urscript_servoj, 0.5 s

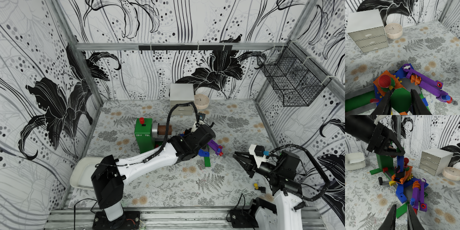R joints -25 36 25 -30 -75 -40, 203 -225 214, 60 78 -16, 79 -61 1, 18. L joints -60 99 84 -27 -30 -27, 313 -65 234, 78 -29 -55, -35 -94 1, 25. Camera -125 60 884, 64 -1 -77, -1 -100 0
servoj([-0.4435, 0.6198, 0.4320, -0.5181, -1.3088, -0.6899]) # right
rq_move(207) # right
servoj([-1.0447, 1.7325, 1.4693, -0.4716, -0.5240, -0.4718]) # left
rq_move(189) # left

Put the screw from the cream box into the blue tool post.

rq_move(210) # right
servoj([-0.8785, 1.6564, 1.3338, -0.2687, -0.0018, -0.0605]) # left
rq_move(230) # left
